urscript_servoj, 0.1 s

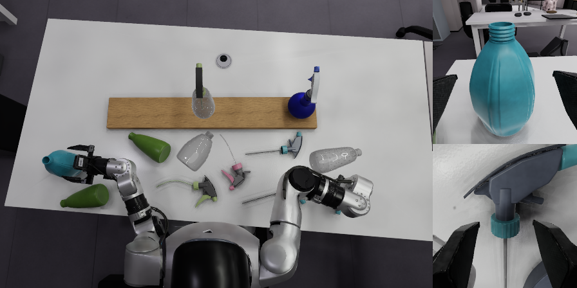R joints -64 -24 -111 -8 10 87 -79, 159 -366 36, -4 -4 -100, -90 44 2, 45. L joints -8 9 23 -2 -9 16 64, 232 429 112, 10 99 -9, 99 -10 -1, 77. Camera 140 -20 859, 20 2 -98, 1 -100 -2
servoj([-1.1099, -0.4204, -1.9445, -0.1347, 0.1695, 1.5265, -1.3797]) # right
rq_move(108) # right
servoj([-0.1460, 0.1593, 0.4091, -0.0320, -0.1650, 0.2740, 1.1085]) # left
rq_move(3) # left

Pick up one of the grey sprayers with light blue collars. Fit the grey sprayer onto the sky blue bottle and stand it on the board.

servoj([-1.0459, -0.4005, -1.9663, -0.0788, 0.1906, 1.4790, -1.3291]) # right
rq_move(107) # right
servoj([-0.1888, 0.2446, 0.4854, 0.1225, -0.2128, 0.2128, 1.0237]) # left
rq_move(1) # left
